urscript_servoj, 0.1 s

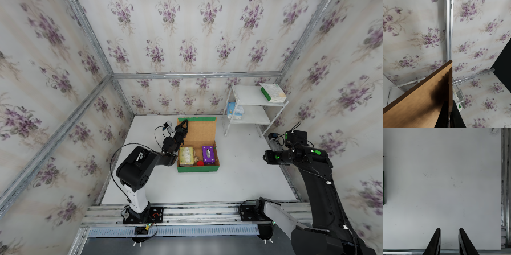R joints -16 61 66 -71 -6 -15, 223 -348 202, 42 -1 -91, -1 -100 1, 23. L joints -28 109 45 82 -2 -81, 444 80 249, 86 -40 32, -35 -1 94, 3. Camera -56 59 788, 64 -1 -77, -2 -100 1
servoj([-0.2765, 1.0677, 1.1432, -1.2332, -0.1035, -0.2537]) # right
rq_move(191) # right
servoj([-0.4817, 1.8950, 0.7911, 1.4288, -0.0352, -1.4068]) # left
rq_move(247) # left

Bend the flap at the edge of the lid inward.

rq_move(190) # right
servoj([-0.4829, 1.8911, 0.7930, 1.4432, -0.0144, -1.3939]) # left
rq_move(255) # left
